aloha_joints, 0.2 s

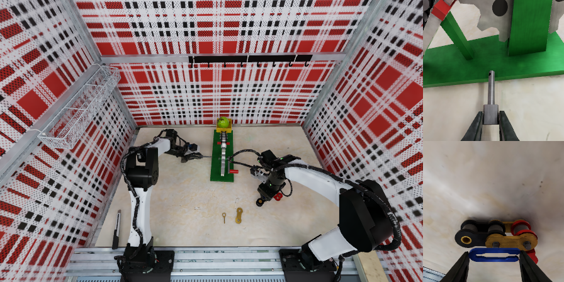R joints 24 94 59 -56 0 -15, 247 -200 66, -1 0 -100, 62 -78 -1, 56. L joints -3 138 100 -37 60 90, 474 128 47, 6 -87 -48, -97 7 -25, 18. Camera -50 52 806, 64 0 -77, -1 -100 -1
[-0.061, 2.409, 1.738, -0.645, 1.053, 1.576, 0.19, 0.412, 1.635, 1.028, -0.981, 0.007, -0.263, 0.60]

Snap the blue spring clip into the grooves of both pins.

[-0.061, 2.409, 1.738, -0.645, 1.053, 1.576, 0.03, 0.411, 1.632, 1.021, -0.971, 0.010, -0.261, 0.43]
